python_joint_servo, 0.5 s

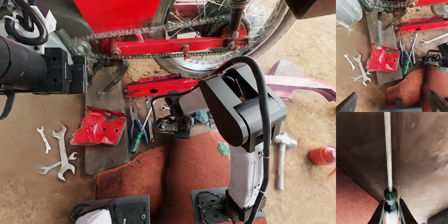R joints 21 126 59 -29 5 -55, 284 -81 29, -6 -11 -99, 97 -24 -4, 19. L joints 11 78 99 -85 6 12, 277 219 445, 45 -1 -89, -3 -100 0, 92. Camera 72 43 703, 44 -9 -90, -9 -99 6
right.servo_j([0.375, 2.199, 1.025, -0.500, 0.084, -0.952])
right.gripper.move(0.019)
left.servo_j([0.201, 1.361, 1.728, -1.483, 0.112, 0.213])
left.gripper.move(0.092)

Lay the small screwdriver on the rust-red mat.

right.servo_j([0.327, 2.045, 1.003, -0.576, 0.075, -1.015])
right.gripper.move(0.012)
